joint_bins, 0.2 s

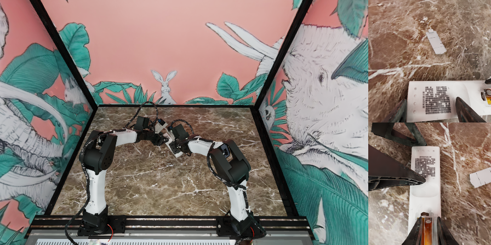R joints 37 116 76 -15 0 1, 401 -3 36, 45 34 -82, 59 -81 -1, 21. L joints -21 124 76 -3 34 20, 463 66 26, 34 -68 -65, -79 -58 20, 64. Camera -119 -57 880, 63 0 -77, 1 -100 0

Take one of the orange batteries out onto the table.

128 128 128 129 128 128 57 128 128 128 128 128 128 177
